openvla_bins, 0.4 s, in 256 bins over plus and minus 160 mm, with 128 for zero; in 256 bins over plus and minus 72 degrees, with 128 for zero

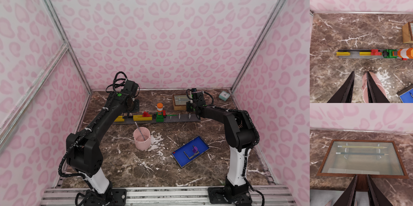R 248 12 1041, -4 -12 99, 100 -4 3, 24. L -133 29 852, -1 17 99, 100 -3 2, 28. Camera 883, -1 -63 -77

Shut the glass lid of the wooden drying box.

128 129 128 128 128 128 58 128 128 128 128 128 128 76
